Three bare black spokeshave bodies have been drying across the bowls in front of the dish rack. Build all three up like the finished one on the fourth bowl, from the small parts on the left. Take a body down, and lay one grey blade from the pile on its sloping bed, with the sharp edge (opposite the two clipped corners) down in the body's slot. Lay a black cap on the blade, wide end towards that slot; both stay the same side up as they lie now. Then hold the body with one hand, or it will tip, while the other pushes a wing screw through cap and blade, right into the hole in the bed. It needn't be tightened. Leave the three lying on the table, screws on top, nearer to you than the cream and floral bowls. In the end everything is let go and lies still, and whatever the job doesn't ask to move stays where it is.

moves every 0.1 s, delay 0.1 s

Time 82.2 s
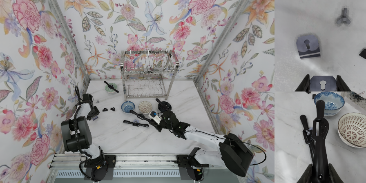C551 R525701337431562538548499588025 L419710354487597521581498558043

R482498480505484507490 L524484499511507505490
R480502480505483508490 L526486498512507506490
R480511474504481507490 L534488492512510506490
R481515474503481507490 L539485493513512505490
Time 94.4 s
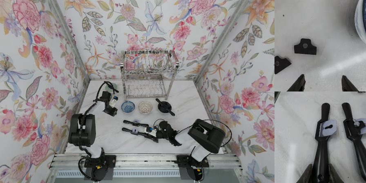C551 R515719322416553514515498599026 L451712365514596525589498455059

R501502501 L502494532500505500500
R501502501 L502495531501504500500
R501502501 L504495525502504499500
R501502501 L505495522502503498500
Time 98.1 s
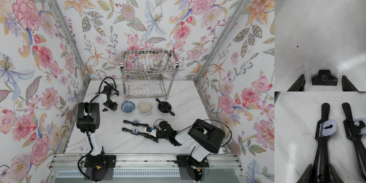C551 R515719322416553514516498599026 L449718380513597522586500449059

R501502501 L499507493
R501502501 L500504496
R501502501 L500502497
R501502501
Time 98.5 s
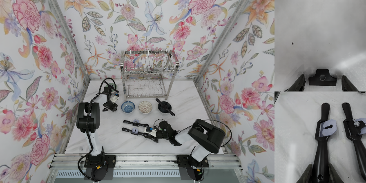C551 R515719322416553514516498599026 L449720379513597519586499449059

R501502501
R501502501
R501502501
R501502501 L499500500501500500472
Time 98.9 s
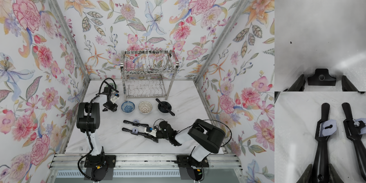C551 R515719322416553514516498599026 L449720378513597519586499449059

R501502501 L499500500501500500472
R501502501 L499499501501500500485
R501502501 L499499500500500500489
R501502501 L500499500500500500489
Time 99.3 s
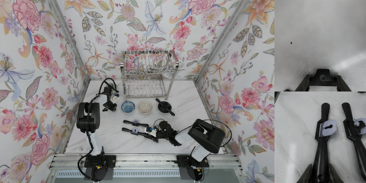C551 R515719322416553514516498599026 L449720378512597520586499449044

R501502501 L500499500500500500489
R501502501 L500493500
R501502501 L500486500
R501502501 L500475496501499499490
R501502501 L501465492
R501502501 L506461481505498497490
R501502501 L511462472509498495490
R501502501 L516468463510497493490
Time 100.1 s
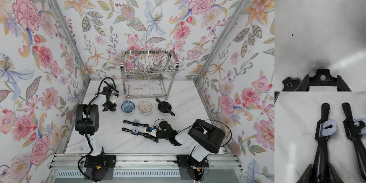C551 R515719322416553514516498599026 L449713372513597521587499450044

R501502501 L514478476507498494490
R501502501 L517481482509497493490
R501502501 L519482482511497492490
R501502501 L523482470512496491490
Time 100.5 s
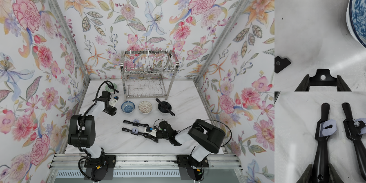C551 R515719322416553514516498599026 L453710363517595526588498452044

R501502501 L518480482511497492490
R501502501 L520479487513496491490
R501502501 L523482486513495491490
R501502501 L528484475513495490490
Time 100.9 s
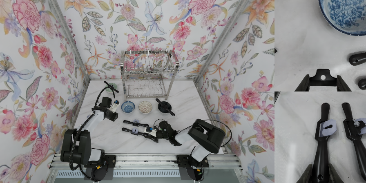C551 R515719322416553514516498599026 L459707351522591535589495454044

R501502501 L521482484512495492490
R501502501 L520481489513494492490
R501502501 L522484488513492492490
R501502501 L527486480514492492490
